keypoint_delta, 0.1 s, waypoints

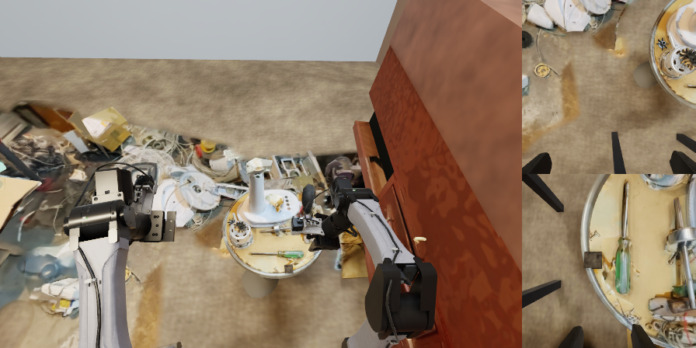R 169 748 375, -42 91 -1, -2 0 100, 38. L -254 583 329, 1 89 46, 100 -2 2, 92. Camera 893, 1 75 66, 100 -2 0

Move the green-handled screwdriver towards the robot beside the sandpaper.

R500500499502499496502500505 L500500500
